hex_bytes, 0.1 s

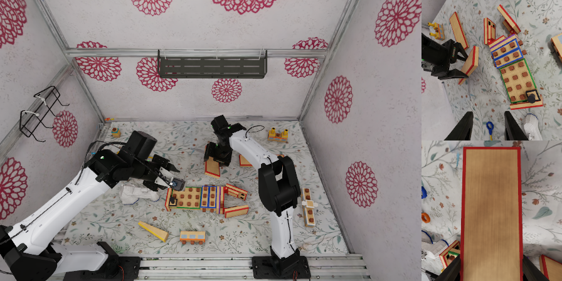R -3 776 519, -36 93 12, 92 37 -14, 63. L -132 629 361, 55 79 28, -37 52 -77, 36. Camera 890, -1 77 63, 100 1 0

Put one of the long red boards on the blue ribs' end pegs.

7917CF7DE8527C47BAC1B7FB80182880D7F88629C8
